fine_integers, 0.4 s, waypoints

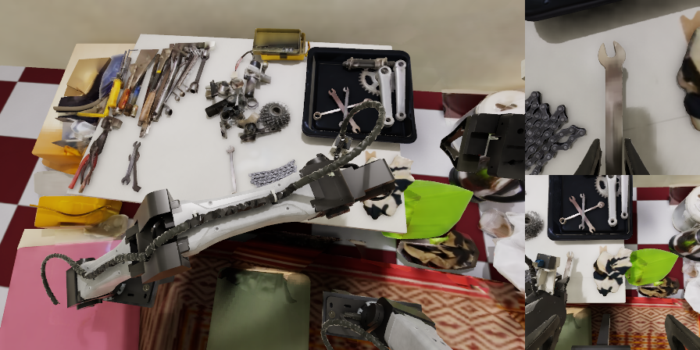R 274 -347 308, 47 1 -88, 0 -100 -1, 93. L 288 -182 48, 43 -9 -90, -23 -97 -1, 23. Camera 102 -84 618, 32 9 -94, 12 -99 -6
27427,-34702,30814,-30433,98,-7521,9320,28814,-18189,4778,29984,-3532,7008,2293

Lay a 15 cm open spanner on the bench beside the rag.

27420,-34695,30817,-30431,93,-7520,9320,28015,-20408,2672,29503,-5407,6597,0
